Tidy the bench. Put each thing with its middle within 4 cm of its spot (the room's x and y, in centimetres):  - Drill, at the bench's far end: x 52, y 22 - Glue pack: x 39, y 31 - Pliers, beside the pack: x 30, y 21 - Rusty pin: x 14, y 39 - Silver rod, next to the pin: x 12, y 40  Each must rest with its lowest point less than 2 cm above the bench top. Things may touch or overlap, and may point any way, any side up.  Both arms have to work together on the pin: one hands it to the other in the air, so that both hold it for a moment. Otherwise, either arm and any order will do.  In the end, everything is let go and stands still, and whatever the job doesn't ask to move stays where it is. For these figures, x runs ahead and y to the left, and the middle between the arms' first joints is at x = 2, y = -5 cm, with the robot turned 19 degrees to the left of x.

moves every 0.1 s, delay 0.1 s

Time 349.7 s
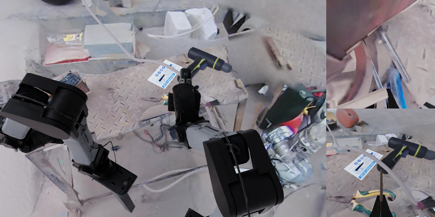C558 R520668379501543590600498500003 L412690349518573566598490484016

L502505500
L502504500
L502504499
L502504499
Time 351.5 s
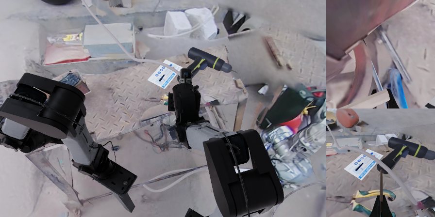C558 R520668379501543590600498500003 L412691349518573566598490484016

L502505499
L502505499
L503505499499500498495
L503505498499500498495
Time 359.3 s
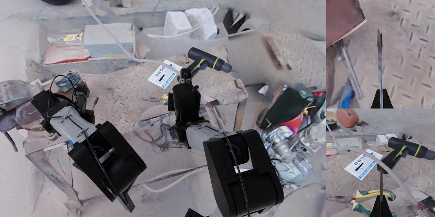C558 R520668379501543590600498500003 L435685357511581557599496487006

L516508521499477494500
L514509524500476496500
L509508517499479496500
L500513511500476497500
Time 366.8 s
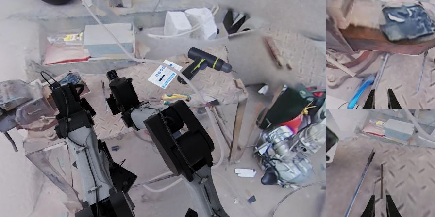C558 R456684384457556570585499553018 L425673354462571559578491562020

R512475479
R514481477
R511479481
R509480485
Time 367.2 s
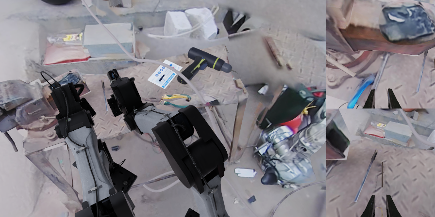C558 R459677378456556570584499554018 L425673354462571559578491562020

R508483487
R508486488
R507489490
R503488494
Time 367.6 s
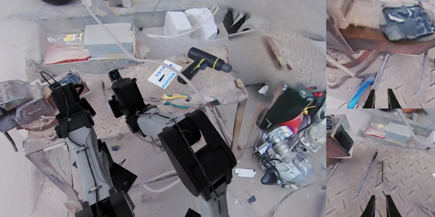C558 R461674375456556570584499554018 L425673354462571559578491562020

R501487497502500501500
R499485499502500502500
R498482500502500503500
R498482500503500503500
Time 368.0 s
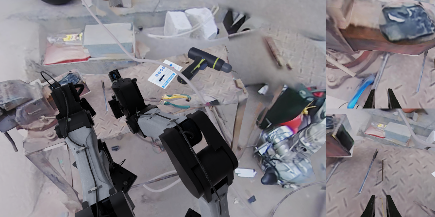C558 R461674375456556570584499554018 L425673354462571559578491562020

R498482500503500503500
R498482500503500503500
R498482501503500503500
R498482500503501503500
R499482500503501503500
R499482501503501503500
R499482501502500503500
R498482501503500503500
R498482501503500503500
R499482501503501503500
R499482501503501503500
R499482501503501503500
R499482501503500503500
R499482501503500503500
R499484501502500502500
R499487501
R499488501
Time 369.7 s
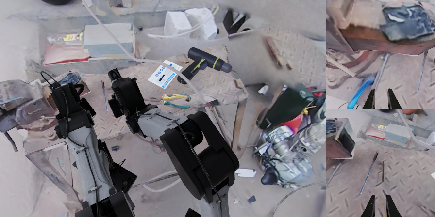C558 R461673375455555570584499554018 L425673354462571559578491562020

R499487501
R499487501
R499487501
R499487501
R499487501
R499488502502501502500
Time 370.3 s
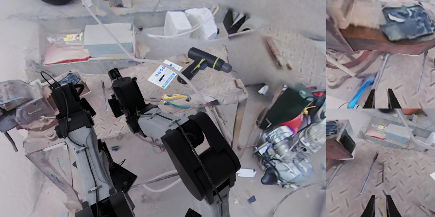C558 R461672375455555571584499554018 L425673354462571559578491562020

done
